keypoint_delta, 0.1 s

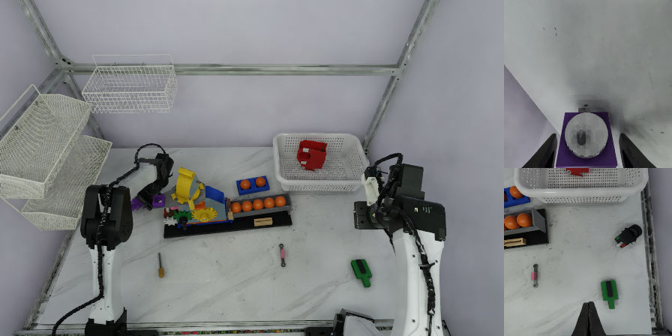R 300 623 372, -1 86 51, 100 0 1, 0. L -407 858 562, -61 79 5, 70 57 -42, 57. Camera 891, 1 76 65, 100 -1 0

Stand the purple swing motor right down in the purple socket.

R500500500500500500500500500 L501500502497498506503502501
